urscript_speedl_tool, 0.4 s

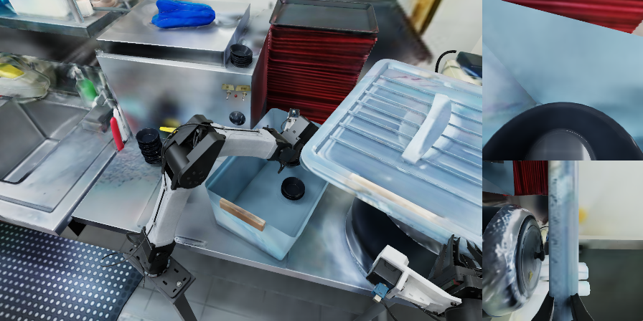R 297 359 174, 29 1 96, 0 -100 1, 15. L 169 655 664, 21 60 77, 97 -6 -22, 87. Camera 784, 0 74 67, 100 0 0

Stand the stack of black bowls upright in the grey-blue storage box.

speedl(in_tool([0.000, 0.000, 0.000, 0.00, 0.00, 0.00]), a=5) # right
rq_move(255) # right
speedl(in_tool([-0.027, 0.001, 0.020, 0.01, 0.00, 0.00]), a=5) # left
rq_move(132) # left
